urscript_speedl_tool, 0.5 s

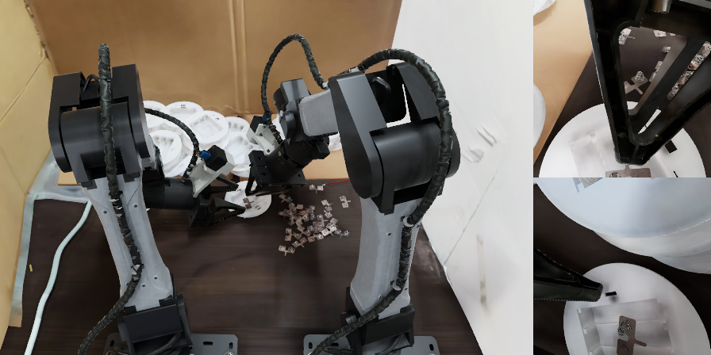R -32 679 558, -54 84 9, 80 47 36, 18. L -69 693 551, 88 42 24, 26 1 -97, 55. Camera 719, -1 75 66, 100 1 0

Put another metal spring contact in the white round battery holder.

speedl(in_tool([-0.015, 0.072, -0.087, -0.34, -0.12, 0.14]), a=5) # right
rq_move(196) # right
speedl(in_tool([0.000, 0.000, 0.000, 0.00, 0.00, 0.00]), a=5) # left
rq_move(106) # left
